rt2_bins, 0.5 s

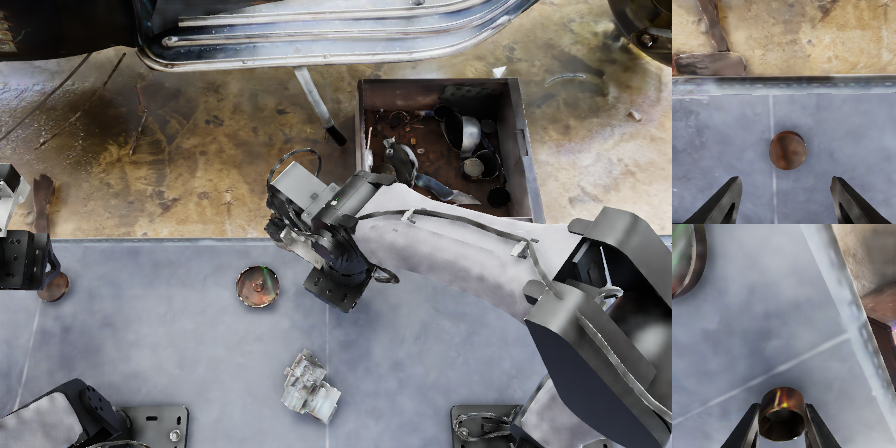R 196 -33 199, 2 2 -100, 85 -52 0, 30. L 202 379 250, 17 0 -98, 0 -100 0, 66. Camera 8 -16 884, 37 -1 -93, 0 -100 1

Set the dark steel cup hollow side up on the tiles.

0 128 128 128 128 127 128 202 128 128 128 128 128 129 69
